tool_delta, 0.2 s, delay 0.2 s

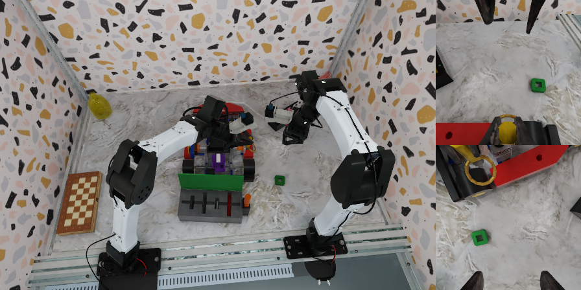R 223 727 499, -24 97 7, 33 1 94, 53. L 98 754 500, 87 49 -1, 0 -2 -100, 13. Camera 910, -1 84 54, 100 2 0

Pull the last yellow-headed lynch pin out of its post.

R500500500500500500501 L503501498500506501487
